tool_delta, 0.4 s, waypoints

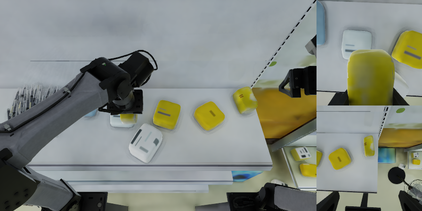R 382 418 291, -3 90 43, 100 2 2, 92. L -97 548 298, -2 97 26, 100 1 5, 47. Camera 715, 0 87 49, 100 0 0

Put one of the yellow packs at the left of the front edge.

L455360521498502512456
